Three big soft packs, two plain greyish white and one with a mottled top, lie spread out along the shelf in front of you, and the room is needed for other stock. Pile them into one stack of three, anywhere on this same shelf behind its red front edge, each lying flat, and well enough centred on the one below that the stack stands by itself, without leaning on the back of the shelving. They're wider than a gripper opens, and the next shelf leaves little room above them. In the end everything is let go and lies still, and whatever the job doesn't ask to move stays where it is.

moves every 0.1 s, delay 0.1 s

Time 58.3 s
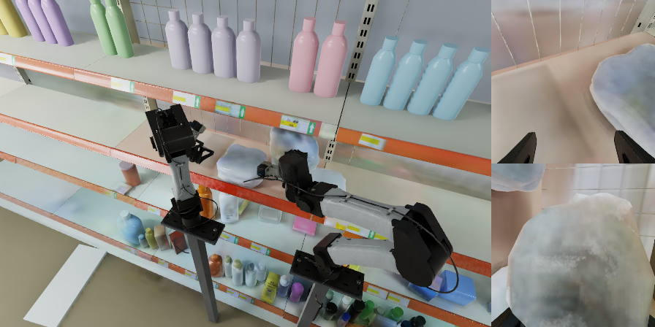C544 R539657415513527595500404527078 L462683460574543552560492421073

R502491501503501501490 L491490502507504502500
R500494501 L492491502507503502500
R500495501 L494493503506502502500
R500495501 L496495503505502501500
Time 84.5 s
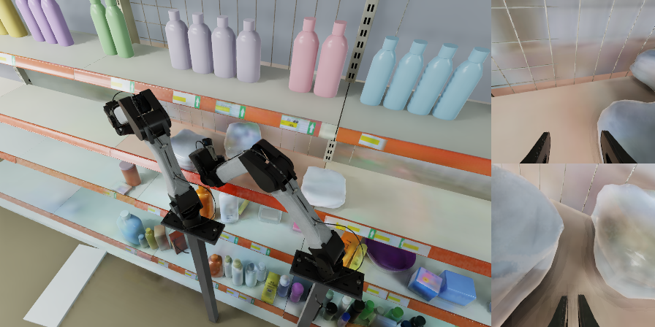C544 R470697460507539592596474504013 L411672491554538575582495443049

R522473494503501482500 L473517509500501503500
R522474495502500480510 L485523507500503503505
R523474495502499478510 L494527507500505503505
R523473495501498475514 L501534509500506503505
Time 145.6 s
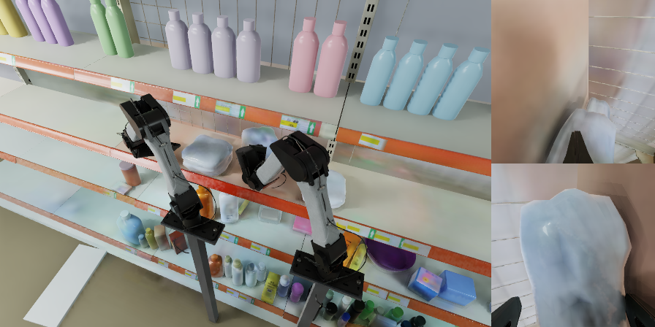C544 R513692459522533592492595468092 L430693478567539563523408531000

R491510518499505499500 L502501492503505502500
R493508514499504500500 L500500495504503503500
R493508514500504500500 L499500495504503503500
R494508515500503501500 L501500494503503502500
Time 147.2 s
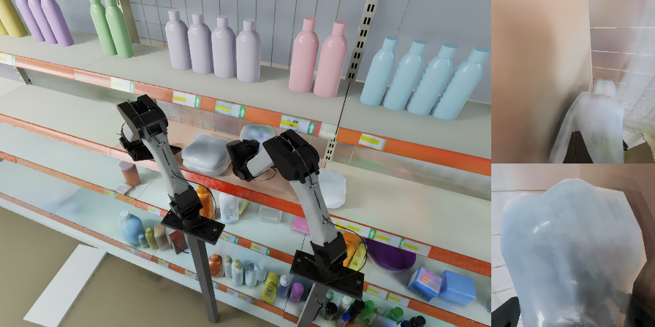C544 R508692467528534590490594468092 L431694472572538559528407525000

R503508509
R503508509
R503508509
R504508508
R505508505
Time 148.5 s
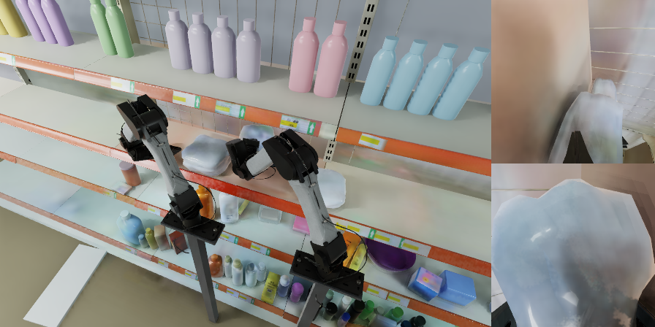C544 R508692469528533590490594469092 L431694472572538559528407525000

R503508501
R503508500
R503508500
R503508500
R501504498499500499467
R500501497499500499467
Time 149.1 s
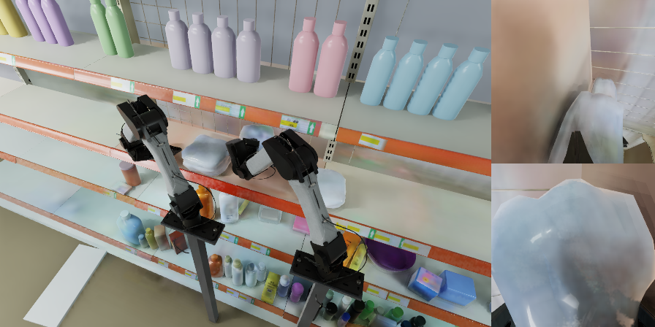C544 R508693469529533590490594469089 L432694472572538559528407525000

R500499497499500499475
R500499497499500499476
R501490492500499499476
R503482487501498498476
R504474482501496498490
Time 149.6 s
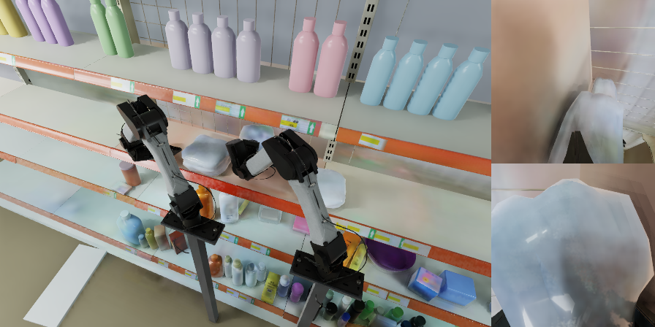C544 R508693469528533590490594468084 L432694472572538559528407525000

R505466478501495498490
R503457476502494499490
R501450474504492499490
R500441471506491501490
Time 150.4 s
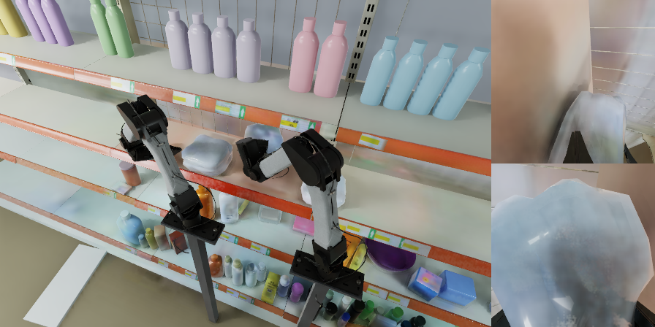C544 R515681456522535591495594465084 L432694472572538559528407525000

R495455474505491501490
R493449474507491503490
R493448471507489503490
R492451465505487502490
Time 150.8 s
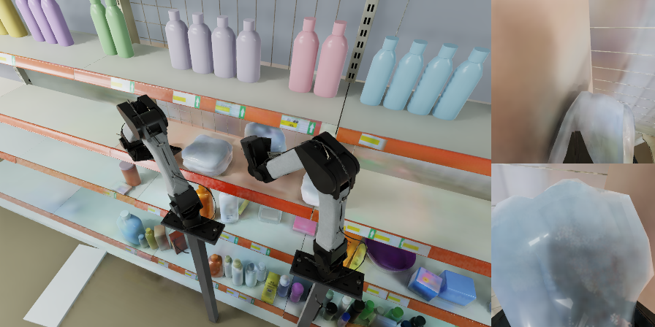C544 R516674449516535592498593464084 L432694472572538559528407525000

R489450465505487503490
R484453466505486504490 L511500497500501500500
R482458466504485504490 L521501493
R485467475505489503490 L529498492500502500500
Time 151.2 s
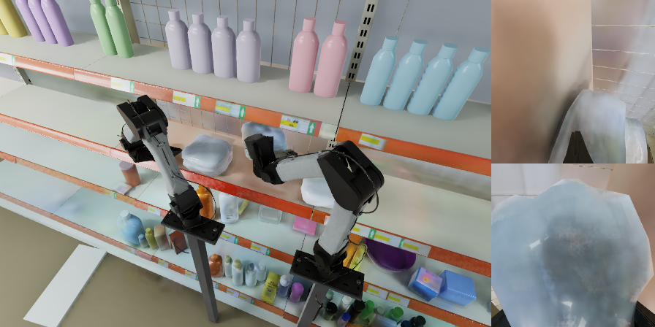C544 R515665440506537593502593463084 L433696471572538558527407526000

R489473484505492503490 L532492495
R492479490505495502490 L532491497500503500500
R494479491505496502490 L531492496
R495478491506497503490 L531493497498502499500
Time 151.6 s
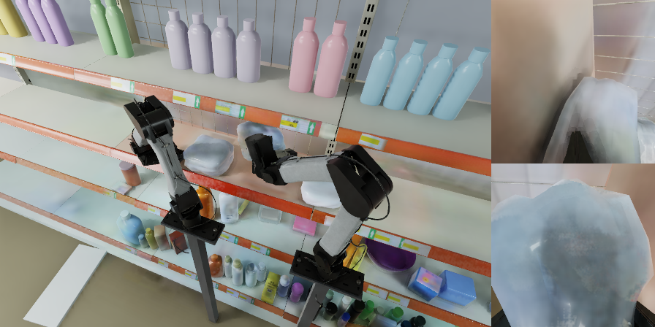C544 R513663437501538593503593462084 L443696468573538557529407524000

R495478491506497503490 L532493496
R495479491506497503490 L533494496498502499500
R495478491506497503490 L532495495497501499500
R495478491506497503490 L532496495496501498500
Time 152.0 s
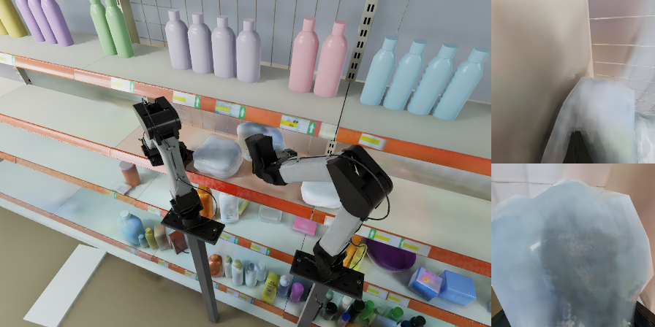C544 R513663437501538593503593462084 L453695466574537556530407522000

R495477491506497503490 L531496495496501498500
R494477491506497503490 L531496496496501499500
R494477492506497503490 L531497496496500499500
R494477491506497503490 L531497496496500499500
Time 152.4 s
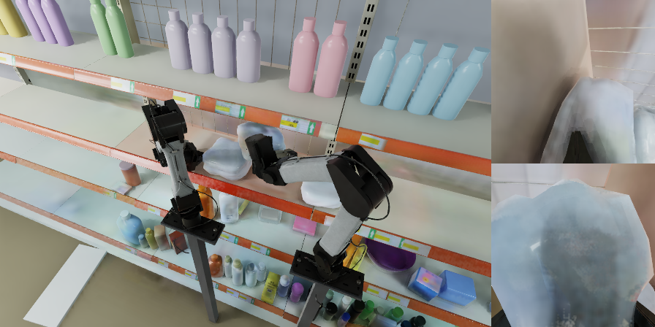C544 R513664437501538593503593462084 L463695463576537553531407520000

R495477492506497503490 L530498495495499498500
R494477492506497503490 L530498495495499499500
R495477492506497503490 L529498496495499499500
R495477492506497503490 L529498496495499499500
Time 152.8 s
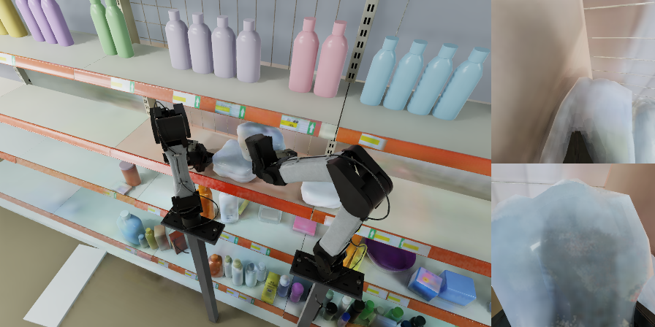C544 R513664437501538593503593462084 L473695461578537551531407519000

R494477492506497503490 L529499497496499499500
R494477492506497503490 L524498497496499499500
R494477492506497503490 L518496498497499499500
R495477492506497503490 L498489501500499497500
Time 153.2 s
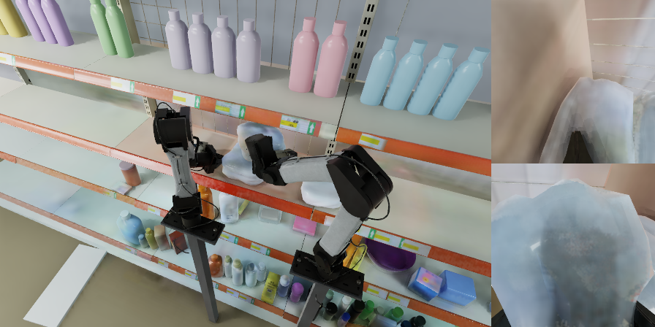C544 R513664437501538593503593462084 L482695458580537548531407521000

R495477492506497503490 L482483503503500496500
R496479493505497503490 L477475503506502494500
R497482494505498502490 L480466508514504494500
R497483494505498502490 L485463509517505495500
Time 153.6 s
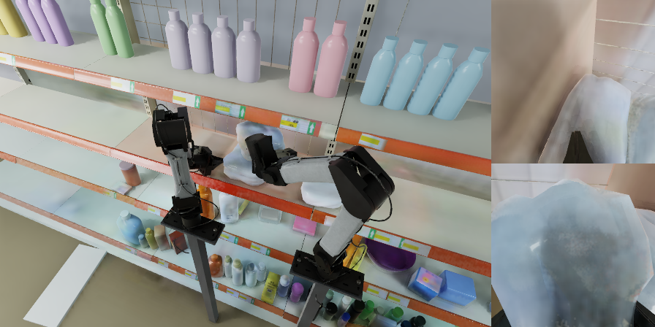C544 R513662436500537593503593463084 L478694456581535547523407529000

R497483494504498502490 L490467506515505496500
R497483494504498502490 L493471505514504497500
R497482494505498503490 L494474506513503498500
R497482494505498503490 L494477507511502498500
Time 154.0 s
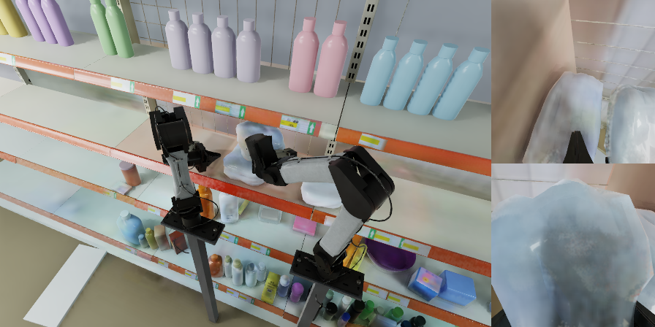C544 R513662436500537593503593463083 L475687456584525548517404521000

R497483494505498503490 L494478507509502498500
R497483494505498503490 L494479507509502498500
R497482494505498503490 L494479507509502499500
R497482494505498503490 L495481506509501500500
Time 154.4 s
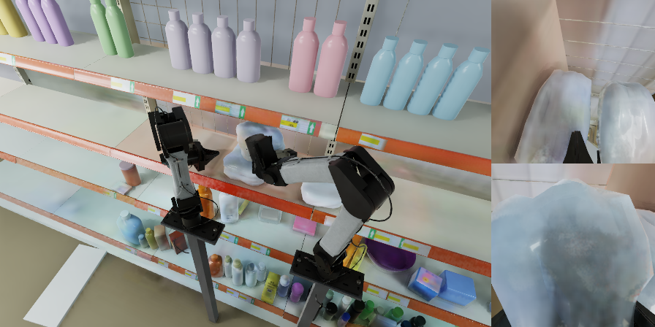C544 R513662436500537593503593463083 L473684456586520548513402518000

R496482494505498503490 L496483507508501501500
R496482494505498503490 L497486507507501502500
R497482494505498503490 L497488507506501502500
R497482495505498503490 L496489508507500502500
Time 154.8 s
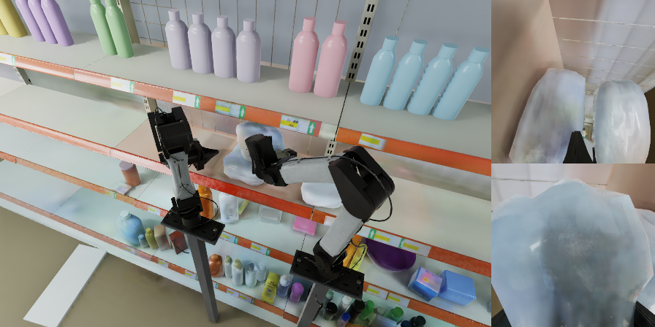C544 R513663436500537593503593463083 L473682455586517547511402517000

R497482495505498503490 L496488509507500503500
R497481495505498503490 L497490508506500502500
R497481495505498503490 L497491507504500502500
R497481495505498503490 L497491507504500502500
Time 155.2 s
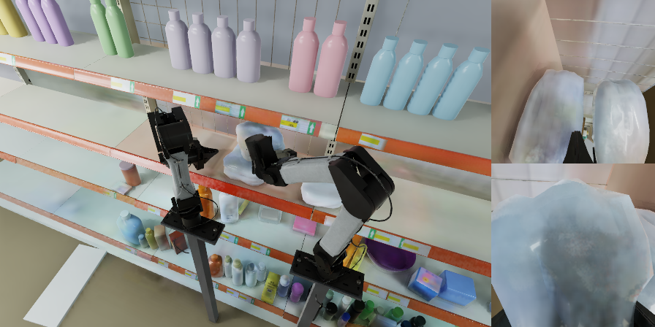C544 R513662436500537593503593463083 L473682456586517548511402514000

R497481495505498503490 L498491507504500502500
R497481495505498503490 L497490508505500502500
R497484496504499502490 L497490508505500502500
R498492497 L497490508505500502500
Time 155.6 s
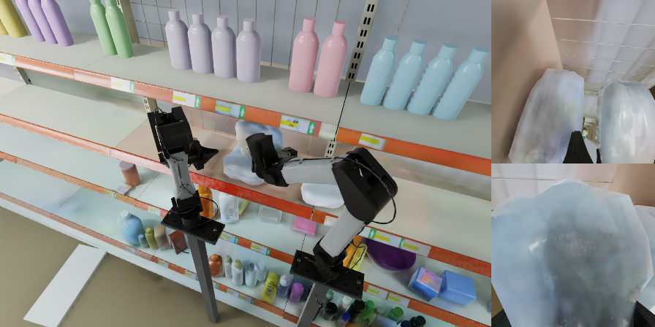C544 R512659435498534594502594466083 L473682455586517548511402515000

R500499499 L497490508505500502500
R501500500 L497490508505500502500
L497491508505500502500
L498492506504500502500
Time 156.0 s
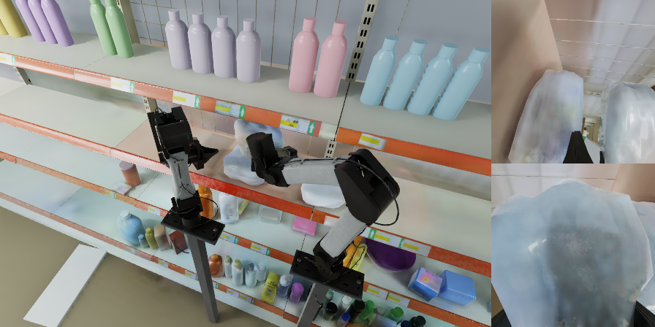C544 R511658435497533594502594467083 L473681456586517548511402514000

L499494504
L499495503
L499496503
L499496503
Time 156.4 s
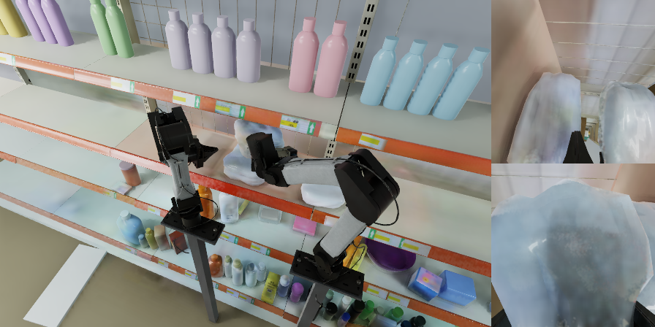C544 R512658435497533594502594467083 L472681457586516548512401512000

L499496503
L499496503
L499497503
L499497502
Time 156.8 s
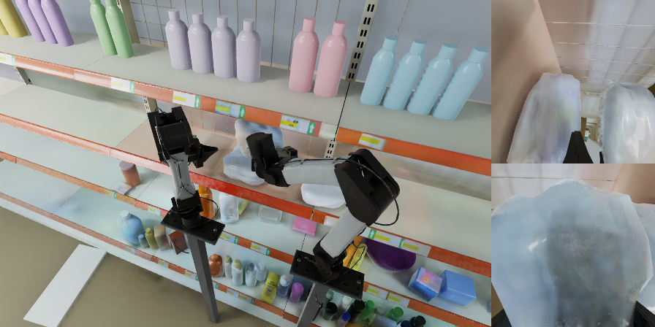C544 R512658435498533594502594467083 L472680457586516548512401511000

L499497502
L499497502
L499496503
L499496503
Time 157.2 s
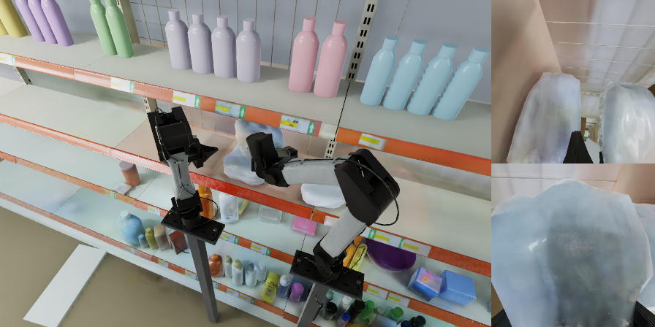C544 R512658435498533594502594467083 L472680457586516548512401512000

R493504499 L499497503
R487508499 L499497503
R483512500499500500490 L499497503
R482518501 L499497503
R482518503 L499497503
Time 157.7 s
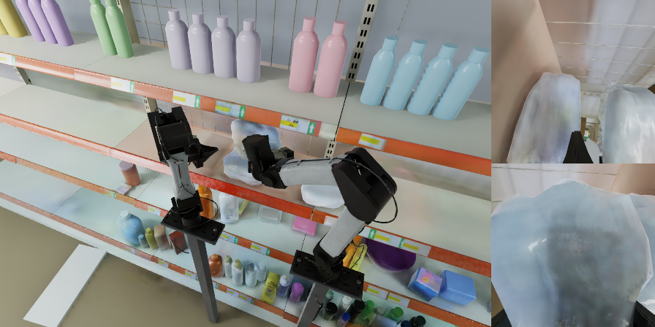C544 R508659434497532595503595468083 L472680457586516548512401512000

R482512504499501502490 L499497502
R487506505499502503490 L500498501
R490503506500502503490
R491502507501503504490
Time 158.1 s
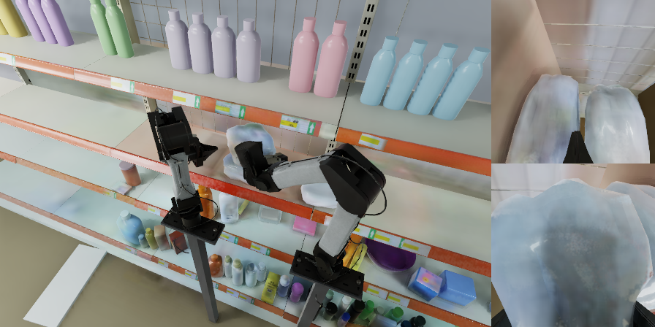C544 R504665433496535594506594465083 L472680457586516548513401511000

R492501507501502504490
R493502506500502503490
R494503506500502503490
R494504506500502503490
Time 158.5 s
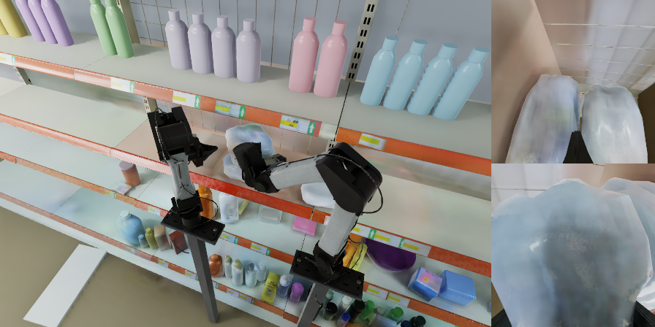C544 R503666433497535594505594465083 L472680457586516548513401510000

R494506505500502503490
R495508505
R496508504
R497508503
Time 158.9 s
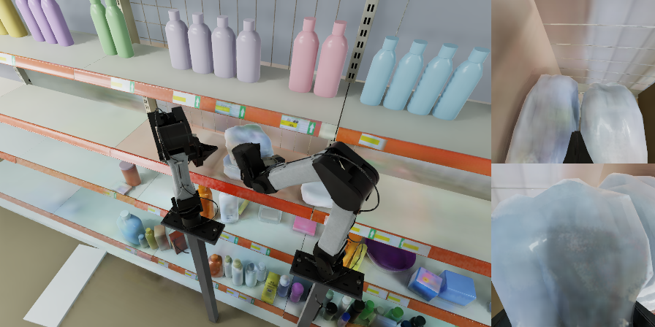C544 R502667434496534594503594466083 L472679457586516548513401510000

R498507503
R498507503
R498507503
R498507503
R498506503
R498506503
R498504502
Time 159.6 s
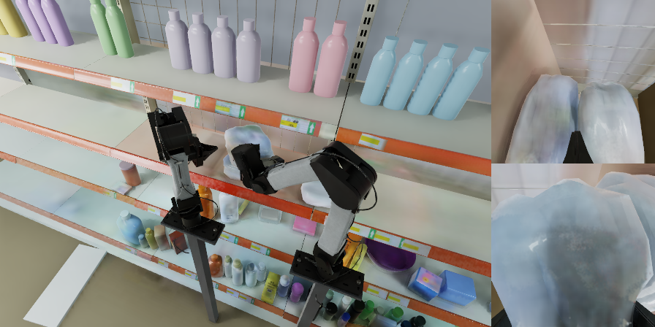C544 R502668434497534594503594466083 L472679457586516548513401510000

R498502502
R498502502
R499502502
R499502502
R499502503
R499502502
R499502502
R499502503
R499502502
R499502502
R499502502
R499503502
R499504502500501500504
R499504502
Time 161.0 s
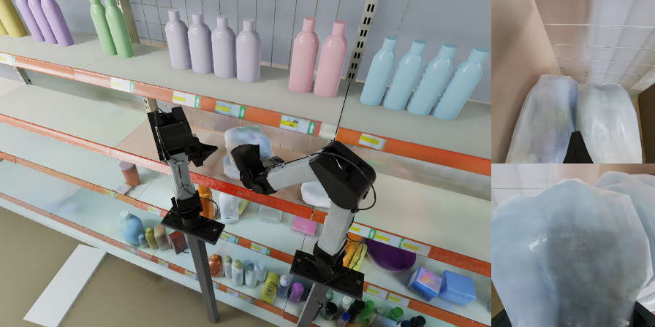C544 R502669434497534594502594466083 L472680457586516548513401510000

R499504502499500500507
R499505501
R499505501499500500509
R499505501
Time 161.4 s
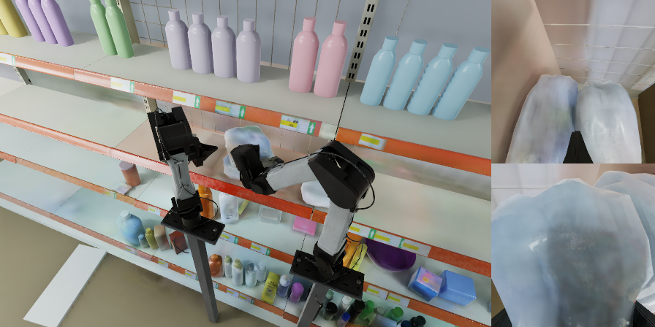C544 R502669434497534594502594466083 L472680457586516548513401510000

R499505501499500500514
R500507501
R500508500498500499496
R499510500497499499493
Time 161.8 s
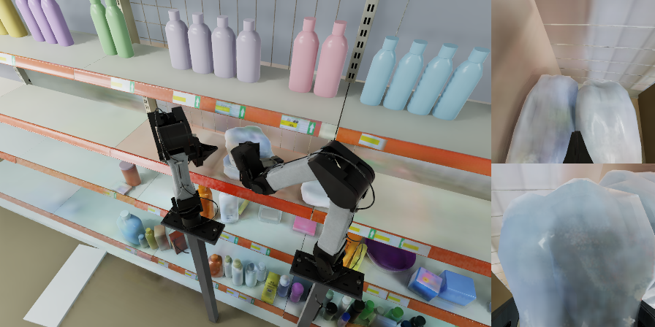C544 R502668435497532595501595468090 L472680457586516548513401510000

R499510500497499499500
R499510500497499499500
R499510500497499498500
R499510500497499498500
R499510500497499498500
R499510500497499498500
R499510500497499498500
R499509500497499499500
R499508500
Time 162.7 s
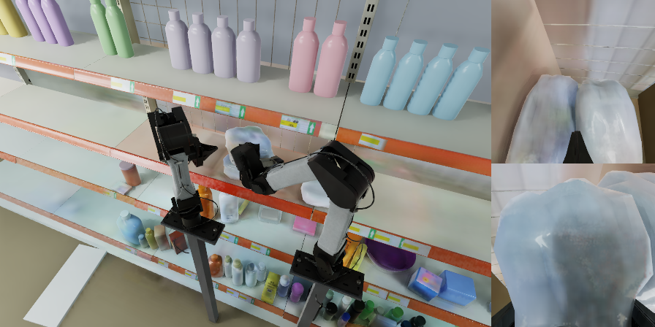C544 R502668435498532595500595468085 L472680457586516548513401510000

R498507500
R498507500
R498507500
R498507500
R498507499
R498506499
R499506500
R499506500
R499506500
R498506499
R498506499
R498506499
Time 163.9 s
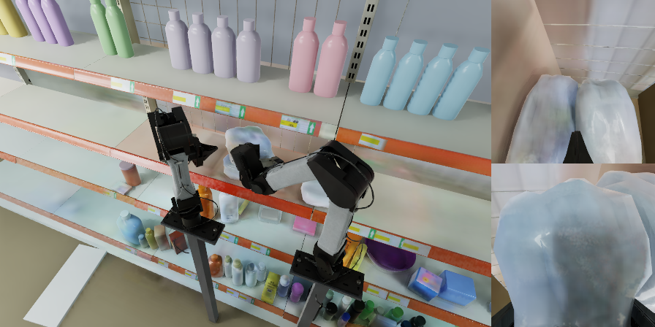C544 R502669435498533594500594467085 L472680457586516548513401510000

R498506500
R498506500
R498506500
R498507499499498499506
R498507499499498499506
R499506499
R499504499
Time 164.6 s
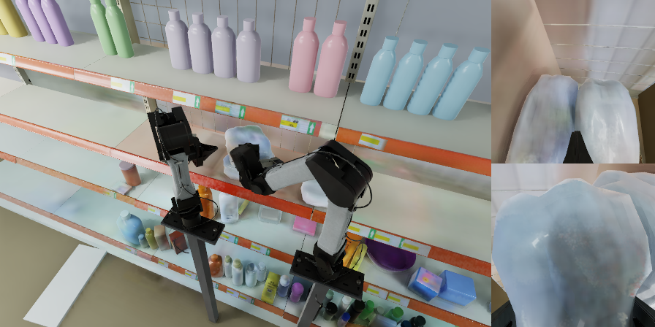C544 R502670435498534594501594466090 L472680457586516548513401510000

R499503499
R499503499
R499503499
R499503499
R500503498
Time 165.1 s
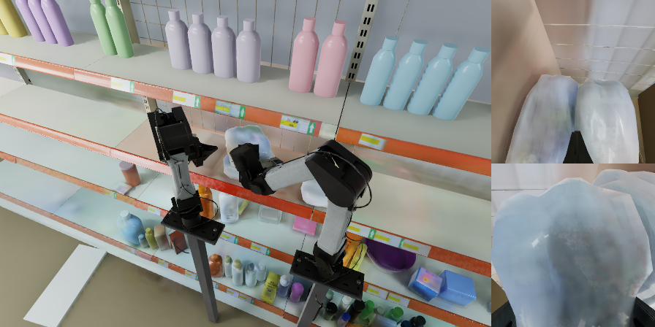C544 R501670435498534594501594466091 L472680457586516548513401510000

R500503498
R501504498
R502504498
R502504498
R502504498
R502504498
R502504498
R502503498
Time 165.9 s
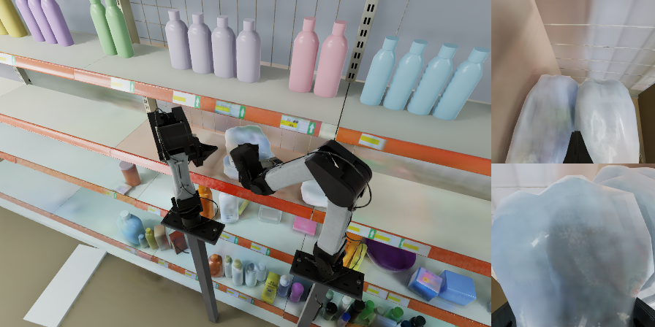C544 R501670435496534594501594466091 L472680457586516548513401510000

R501502499
R501501499
R502501499
R502501499
R501501499
hold
hold
R502501500
R502501500
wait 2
R501500492
R501499486
R503498481
R504496477
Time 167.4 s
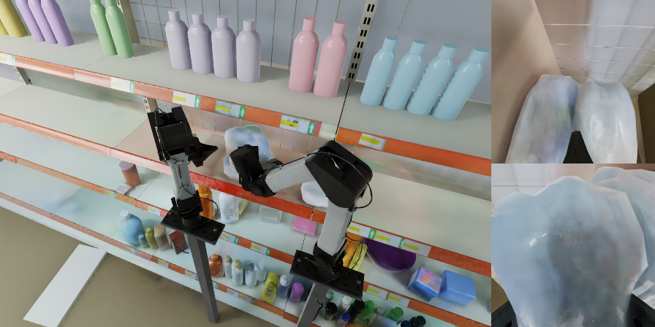C544 R501671433496534594503594466091 L472680457586516548513401511000

R506494474501500500500
R507491472501499501500
R516489471501499500500
R523488470502498500500
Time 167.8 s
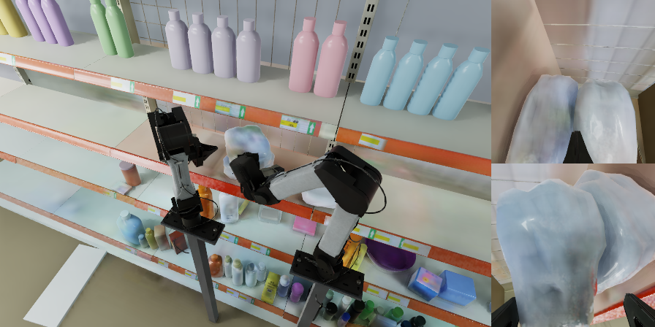C544 R502672424494536593508593464091 L472680457586516548513401511000

R533491475501499500500
R539494481
R537497486500500499500
R538499488499500498500
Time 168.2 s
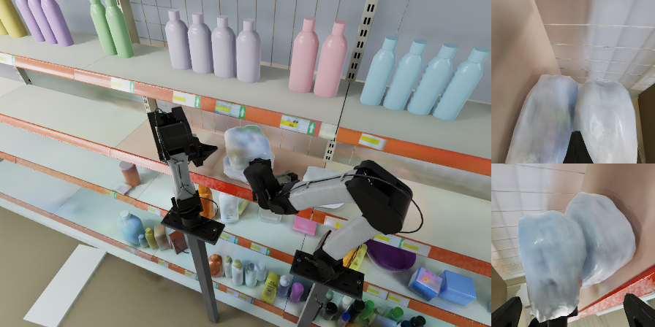C544 R512671415492536593509593465091 L472680457586516548513401511000

R538501487498499497500
R537501487498499498500
R537502488498500499500
R537504488498501499500
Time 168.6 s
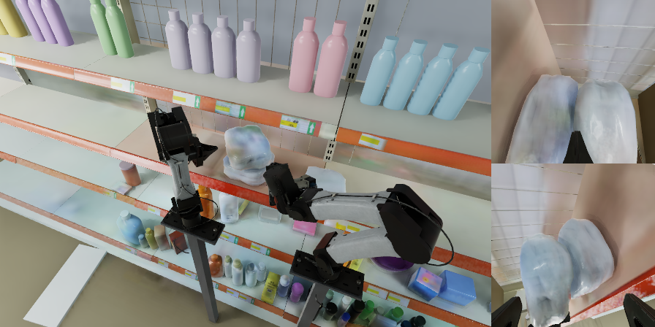C544 R526672410494539592512592462091 L472680457586516548513401511000

R534505488498502500500
R534506488497505501500
R535509488496507502500
R533508490497508503500
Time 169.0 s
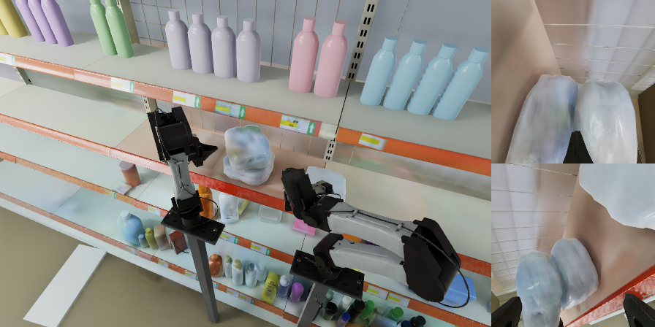C544 R538674406499542591511590458091 L472680457586516548513401511000

R533509490497510505500
R535511489496512505500
R531510490496512506500
R528510492498512506500
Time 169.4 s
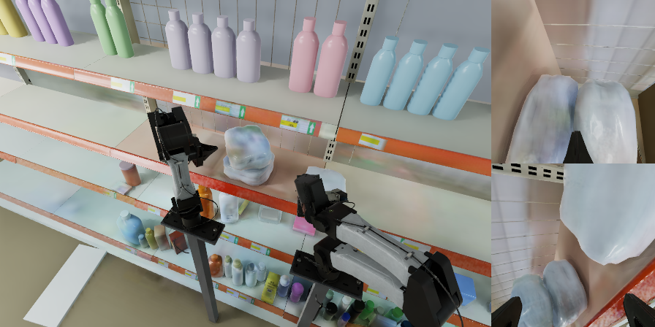C544 R551678402509546588504588453091 L472680457586516548513401511000

R524511493498511506500
R523512493498510506500
R517508495498508505500
R513507497499507505500
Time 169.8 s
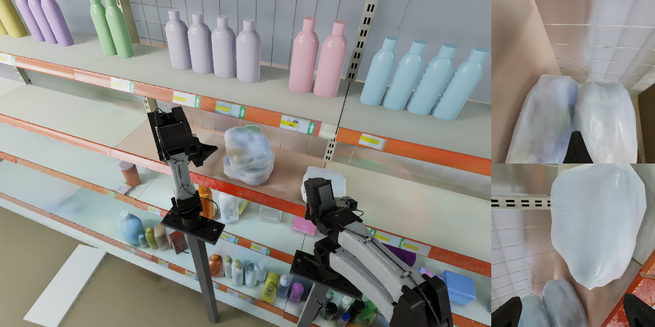C544 R559681400518548586495587452091 L472680457586516548513401511000

R510508497499506505500
R510508497499506504500
R509506498500506504500
R508505498500506504500
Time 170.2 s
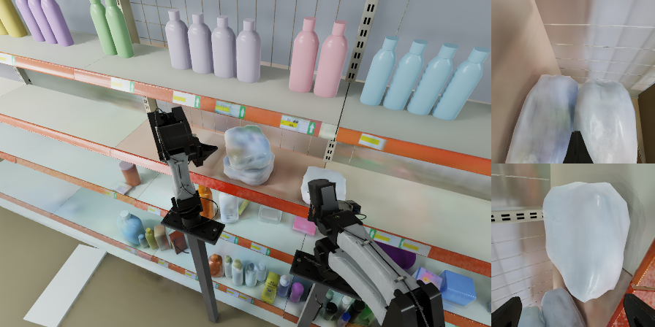C544 R563683399522550583491586450091 L472680457586516548513401511000

R508505498500506504500
R508504499501506504500
R507504499501505503500
R505502499501504503500
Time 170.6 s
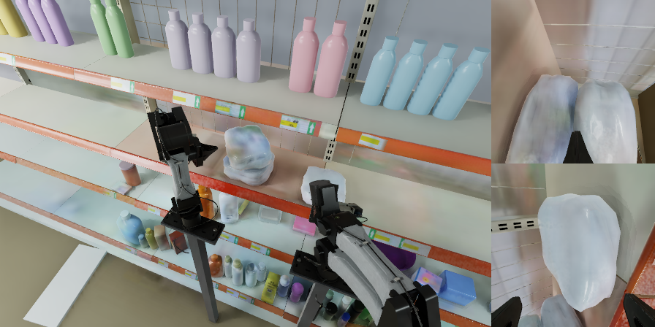C544 R565685399525552582487586450091 L472680457586516548513401511000

R503500500501503503500
R502499500501502503500
R501499500501502503500
R501499500501502502500
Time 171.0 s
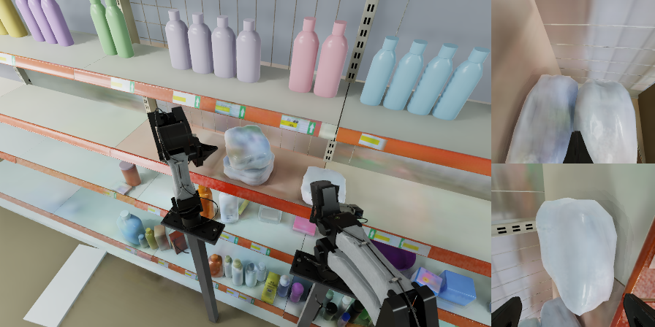C544 R566686398526552581486585450091 L472680457586516548513401511000

R501498500501502502500
R501499500501502502500
R501499500501502502500
R501499500501502502500
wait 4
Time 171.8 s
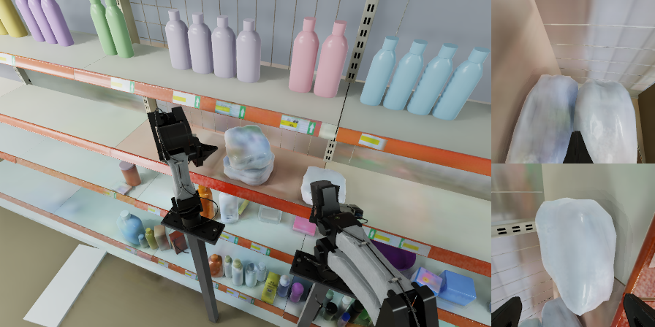C544 R566686398526552581485585450091 L472680457586516548513401511000

hold
R502503506500499500500
R504508512500498500500
R504515515497496499500
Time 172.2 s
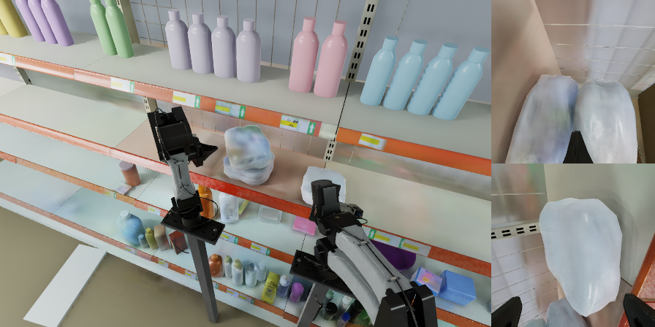C544 R567684400527550583482587454091 L472680457586516548513401511000

R501520514494493498500
R499518516494493498500
R499516517495493498500
R501515517495494498500
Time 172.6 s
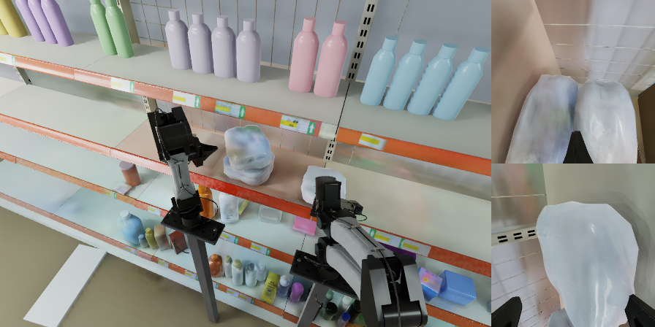C544 R569688407526550582481586453091 L472680457586516548513401511000

R502514518496495498500
R502511520497495498500
R503509522498495498500
R504503527500496498500
